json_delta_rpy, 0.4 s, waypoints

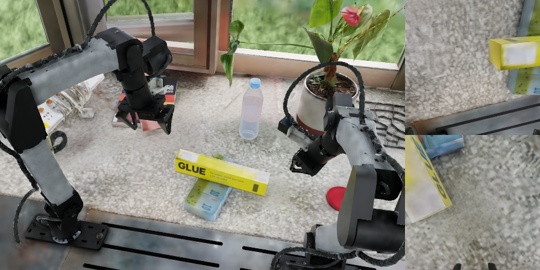R 221 -242 131, 27 38 -89, 84 -54 3, 21. L 214 136 203, 6 -17 -98, -17 -97 16, 93. Camera -448 -105 833, 72 12 -68, 18 -98 2

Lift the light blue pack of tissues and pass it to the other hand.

{"right": {"position": {"x": -19.4, "y": 85.2, "z": 5.1}, "rotation": {"roll": 3.2, "pitch": 0.3, "yaw": 23.2}, "grip": 0.89}, "left": {"position": {"x": -1.7, "y": 1.2, "z": -0.3}, "rotation": {"roll": 0.3, "pitch": 0.4, "yaw": 0.0}}}
